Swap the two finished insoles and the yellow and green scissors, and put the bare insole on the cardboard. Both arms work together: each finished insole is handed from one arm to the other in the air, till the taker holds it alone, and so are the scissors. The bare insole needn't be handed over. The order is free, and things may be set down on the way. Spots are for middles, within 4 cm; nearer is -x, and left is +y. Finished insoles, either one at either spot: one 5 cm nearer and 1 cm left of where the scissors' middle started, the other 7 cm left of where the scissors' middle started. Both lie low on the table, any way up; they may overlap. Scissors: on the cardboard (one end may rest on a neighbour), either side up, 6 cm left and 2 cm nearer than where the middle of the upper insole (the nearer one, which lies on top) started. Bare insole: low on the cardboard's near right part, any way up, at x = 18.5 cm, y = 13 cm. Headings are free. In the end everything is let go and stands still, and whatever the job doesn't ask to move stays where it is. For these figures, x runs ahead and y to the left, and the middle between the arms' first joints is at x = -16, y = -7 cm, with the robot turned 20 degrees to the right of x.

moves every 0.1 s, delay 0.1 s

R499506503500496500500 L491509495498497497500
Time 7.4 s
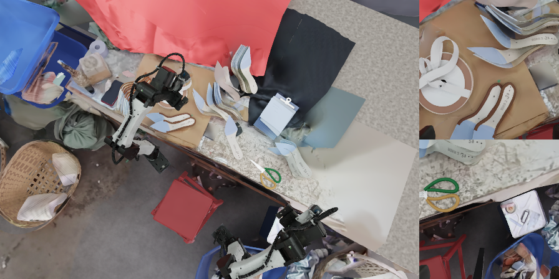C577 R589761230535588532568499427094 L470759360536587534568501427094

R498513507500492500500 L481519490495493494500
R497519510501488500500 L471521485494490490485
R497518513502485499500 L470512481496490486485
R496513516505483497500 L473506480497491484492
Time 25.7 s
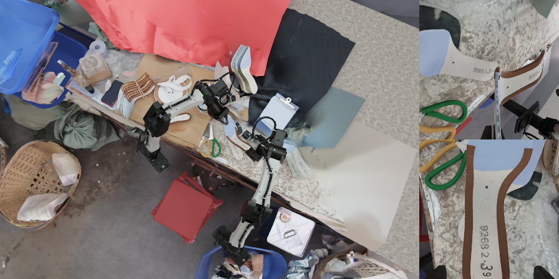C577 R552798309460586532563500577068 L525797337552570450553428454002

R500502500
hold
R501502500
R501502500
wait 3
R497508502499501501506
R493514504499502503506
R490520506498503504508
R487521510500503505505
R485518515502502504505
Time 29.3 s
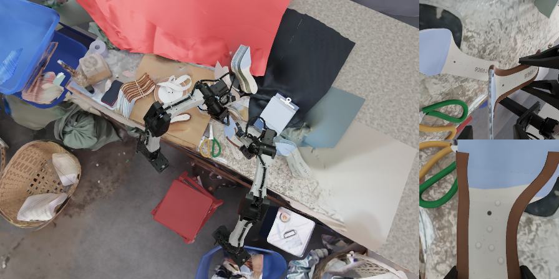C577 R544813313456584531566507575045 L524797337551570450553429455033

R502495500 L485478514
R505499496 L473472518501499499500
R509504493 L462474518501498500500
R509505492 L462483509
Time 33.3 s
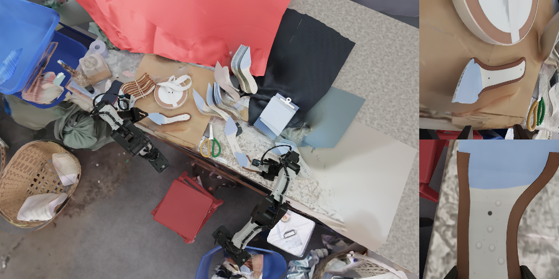C577 R569829285451586515532502595045 L421805352565570531572431506033

L493515494
L494515493498500500500
L495514493
L495513493498500500500
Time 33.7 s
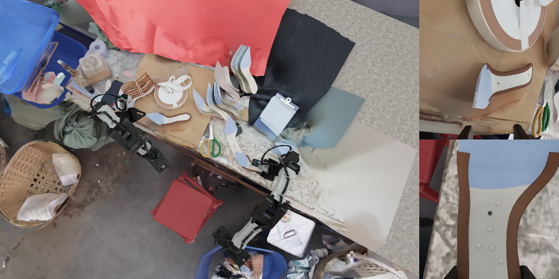C577 R569829285451586515532502595045 L417807353563570534572431508033

L496513493497500499500
L498512492
L501510492497501499500
L503508491497501500500
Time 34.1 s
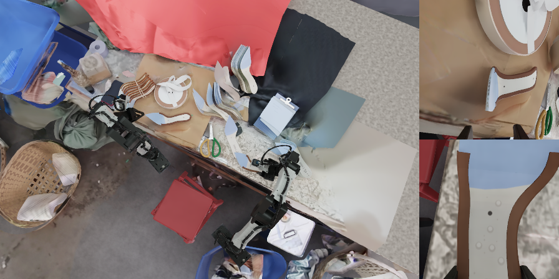C577 R569829285451586515532502595045 L415809354562570535572431509033

L503507491497502499500
L504507490497502499500
L504507490497502499500
L504507491497502499500
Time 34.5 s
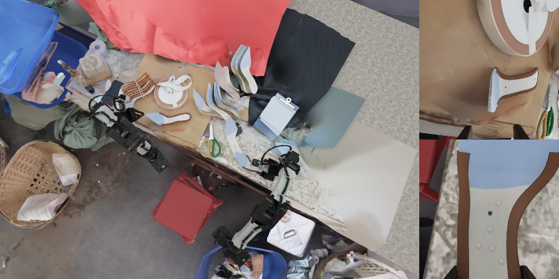C577 R569829285451586515532502595045 L415809353562570535572431509033

L503505493497501499500
L502502495
L501501497
L501500498
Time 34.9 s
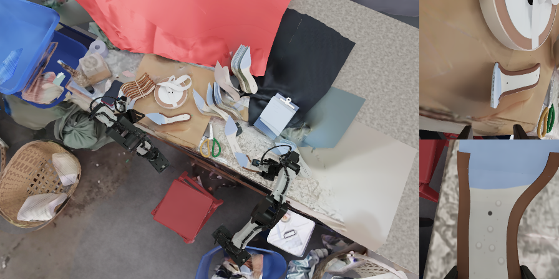C577 R569829285451586515532502595045 L415810352562570534572431509033

L502500499
L502499499
L502499499
L502499499
L502499499
L502499499
L501499499
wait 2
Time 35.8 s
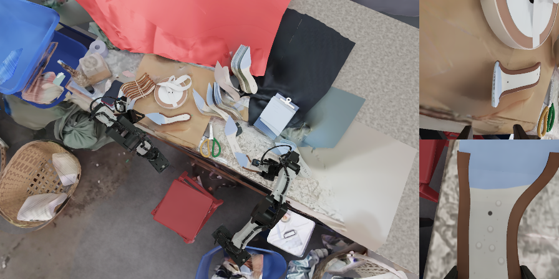C577 R569829285451586515532502595045 L415811351563570533572431509033

hold
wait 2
L504505503
L508510505
L511515508
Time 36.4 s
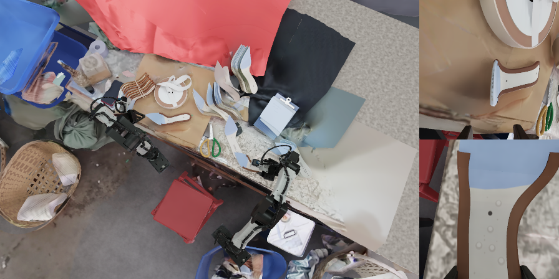C577 R569829285451586515532502595045 L416811351564570532571430510033

L510518513501498502500
L508518517503497503500
L507518520505497503500
L505514522506497503500
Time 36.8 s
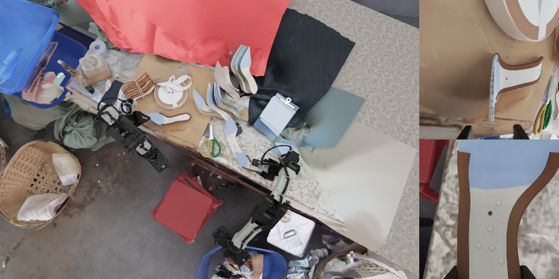C577 R569829285451586515532502595045 L423818350566570527569429514033

L504511523508497503500
R501504500 L501508521508496503500
R502509500500499499490 L500506519508496503500
R501512500 L498501518508497502500
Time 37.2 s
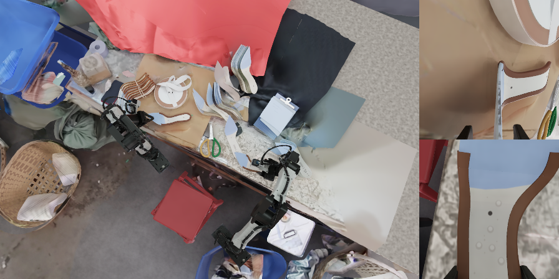C577 R569830285451586516532501595045 L425822352565571527570430515033

R501514500 L497498517508498502500
R501514500 L497496516508498502500
R501514499 L497496515508499502500
R501512499 L497496514507499502500
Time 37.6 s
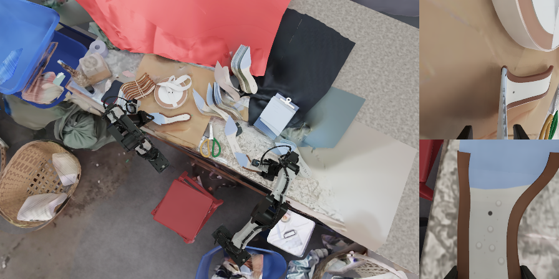C577 R569831286452586517532500595045 L425822353564571528570430516033

R500511498 L497496514507499502500
R500510498 L497496512507499502467
R500510498 L497496509506499502467
R500510498 L497497506504500502486
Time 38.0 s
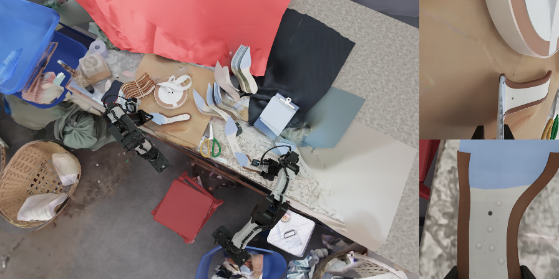C577 R569832286452586517532499595045 L425822355564570532570430513002

R500509498 L497499502
R500506498499499500515 L499500501
R501502499500499499515
R501500499500499499514 L501485500500500497498
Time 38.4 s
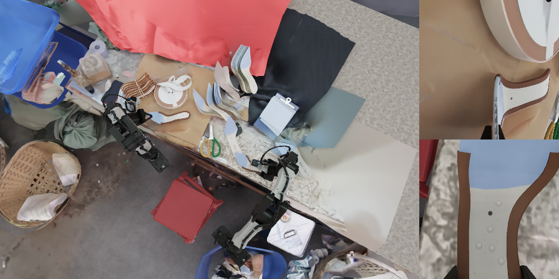C577 R569834285451586515532501595051 L425822356563570533571430512002

L502471499501500494498
R504495498 L514463497501504493498
R506490497 L529462492500507493498
R509485497 L540466487498510493498
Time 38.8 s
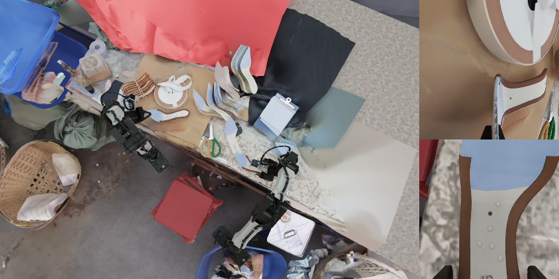C577 R569834285451586516532501595058 L425816358564569535571430509002

R510479496 L546469485496511493498
R510474496 L545472485495509493498
R508473494 L544473486495508494498
R505477494 L533478489495504495498
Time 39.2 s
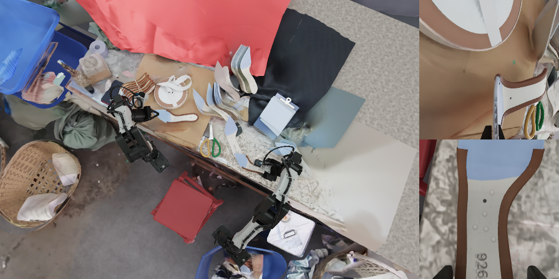C577 R573829285452586517532499595058 L440807354570567525570429495002

R500475496497501501500 L532479490494504496498
R496472497497503501500 L534479491494504496498
R494467500497504501500 L540476491495507497498
R495468500498504501500 L530479495496504497498
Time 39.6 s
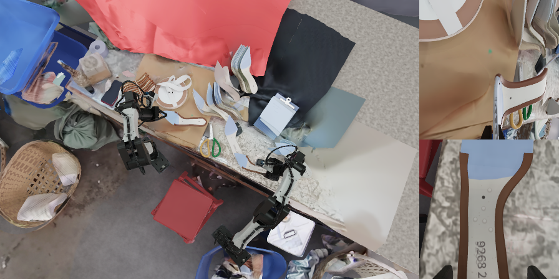C577 R574826285452586517533500595058 L450803351572567517569428491002

R494463503499506501500 L529481498497503498498
R490459505499507501500 L532483500498504498498
R487453507500508501500 L539482499500507499498
R486454508501506500500 L529484504502504500498
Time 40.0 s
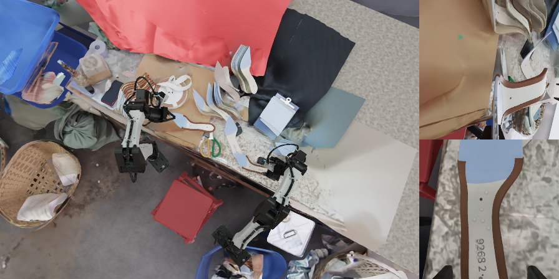C577 R574822286452586517538502592058 L463798345575566504566426486002

R484451508502506500500 L529486507503502500498
R483447509502507500500 L532489508503503501498
R483444510502508500500 L539489506504505502498
R484449508503506500500 L530490510505503501498
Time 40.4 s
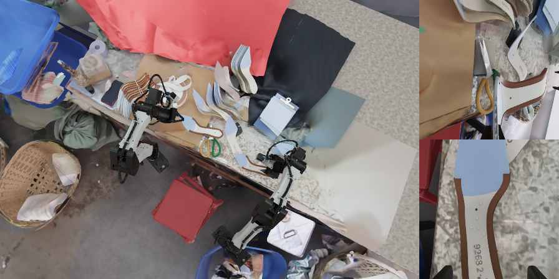C577 R572816289454587518542503591058 L472796342575566497564426482002

R482450508503507501500 L531493513505501501498
R480451509502507501500 L535497514504502502498
R478449512503508501500 L543497511505505502498
R479453511503507501500 L536496514505503501498
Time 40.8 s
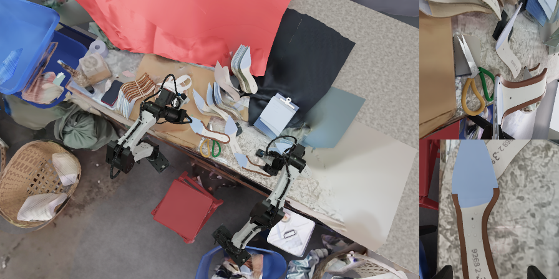C577 R570809292456587521547503588058 L483795339574567489563426476002

R476459511503507502505 L536495515506502500498
R474462514503508502505 L539495514506503500498
R472463518504509501500 L547495511507506499498
R475463517505508501500 L539496513507504499498
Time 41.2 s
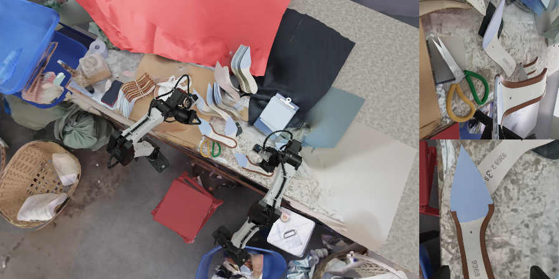C577 R565805295456587521552505585062 L494795337572567482561427471002

R477464520507507500505 L539496514507503499498
R480465524508508499505 L542496513507504499498
R480466527509508498500 L548496511506506498498
R482467525510507498500 L541497511506504498498
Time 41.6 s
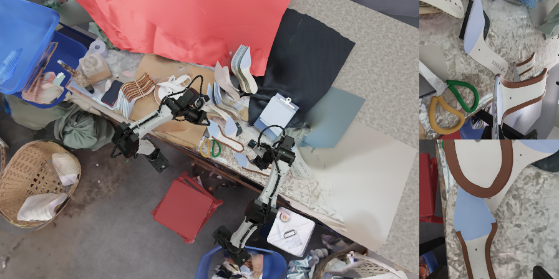C577 R558804299456587521556509582067 L505795336569568476559427465002

R486468521509506498500 L536496512506503498498
R491467518509505498500 L532495512506502498498
R493467516509505498500 L531495512506502498498
R493469515509504497500 L528498511506502499498
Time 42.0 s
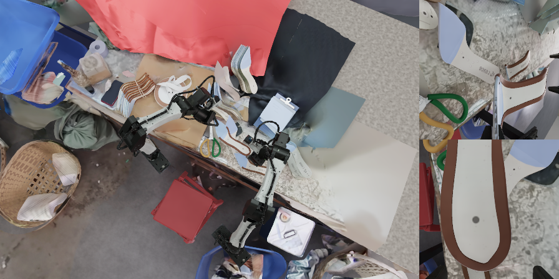C577 R554802303457587524561507579067 L515794335568567471555427460002

R492472512508503498500 L524499511505501499498
R493472512508502497500 L521499512505501499498
R494472511508502497500 L518500512505500499498
R495471512509502497500 L517501511505500500498
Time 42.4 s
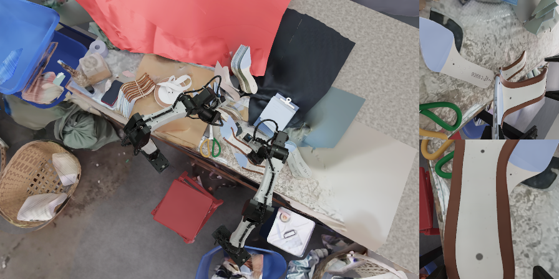C577 R553801304457587525562508578067 L520793335568567469553427458002

R495473511508501497500 L517501510505500500498
R495473511508501497500 L518501510505500500498
R495473511508501497500 L514502511504500500498
R495476509507501497500 L511504511504499501498
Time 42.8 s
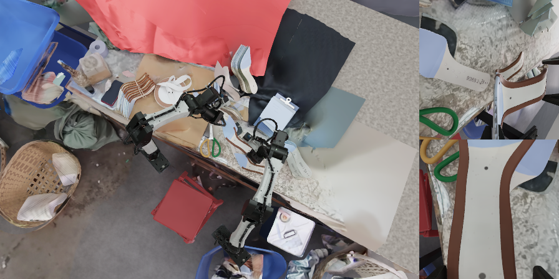C577 R552800305458587526562507578067 L522792334567567469552427456002

R496478508507501497500 L508504511504499501498
R497478508507501497500 L507504511504499501498
R497478508507501497500 L507504510504499501498
R497478507507501497500 L507505510504499501498
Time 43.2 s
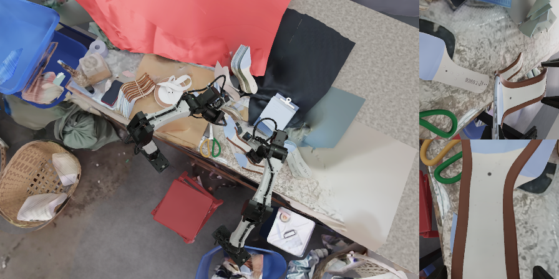C577 R552800305458587526563507578067 L523792335568567469552427456002

R497478506507500498500 L505505509503499501498
R499480505506500498500 L503503506
R500483503505500498500 L502500504
R501491501 L501498503
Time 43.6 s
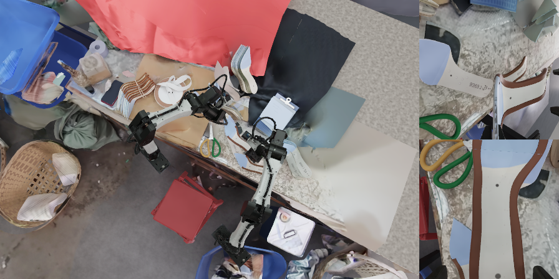C577 R551795307460586531563502578067 L524793336566569471554429455002

L501498502
R500504500 L501499501
R500505500
R500505500
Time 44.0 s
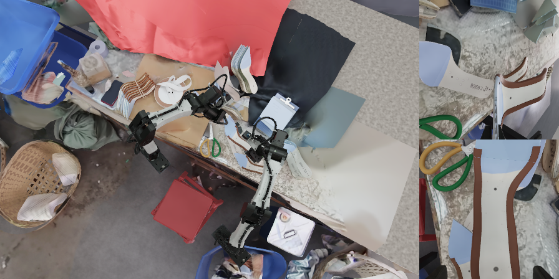C577 R551793307460586532563500578067 L524793337567569471553429454002

R500505500
R500505500
R500505500
R500505500
R500505500
R500505500
R500505500
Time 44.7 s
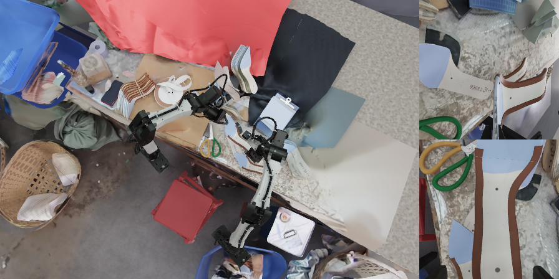C577 R551793307460586532563500578067 L525793337567568471553429454002

R500504500
R498509505497499502509
R496513510495499503509
R493519514494498503509
R488525510492498504505
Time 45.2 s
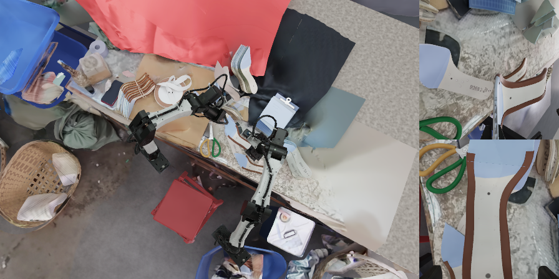C577 R552794311461586534563498578076 L525793337567568471553429454002

R485527503492499504500
R486526501493500504500
R488524501495501503500
R491523503497501502500
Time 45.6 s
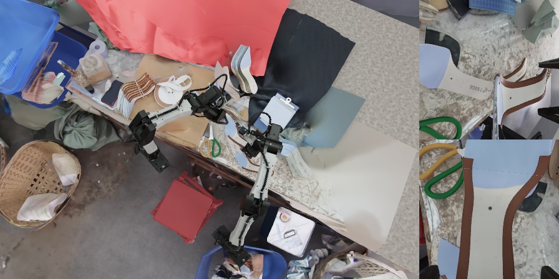C577 R547801313458586528561504579079 L525793337567568471553429454002

R493519504
R495512505
R498505504
R500502502
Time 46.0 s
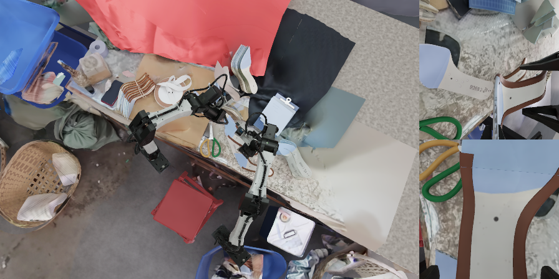C577 R545807314457587526561506579079 L525793337567568471553429454002

hold
hold
R500501498
R500501498
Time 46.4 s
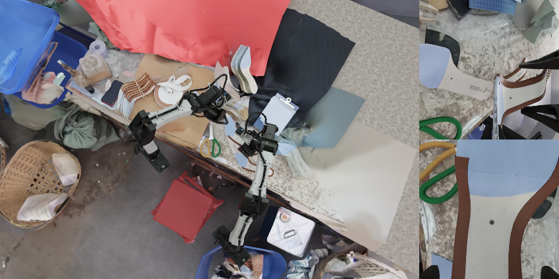C577 R545807315457586527561505579079 L525793337567568471553429454002

R500501498
hold
R500500499499501501460
R500499499500500501460
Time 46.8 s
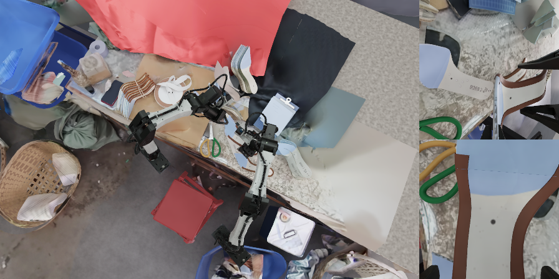C577 R545807314457586526561506579062 L525793337567568471553429454002

R500499499500500501460
R500499499500500501460
R499499499500500501460
R499499499500500501460
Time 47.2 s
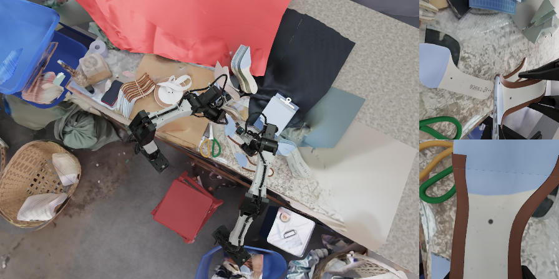C577 R545807315457587527561506579045 L525793337567568471553429454002

L500500500500500500532
L500499500500500500532
R500498500 L500499500500500500522
R500497500
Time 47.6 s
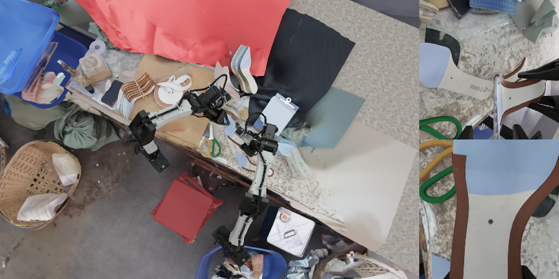C577 R545808314457587526561507579045 L525793337567568471553429454033

R500497501 L490489505
R499497501 L480480509
R505502498 L473473509502503499500
R510507495 L469465508504507498500
R514509482 L480472497508516496500
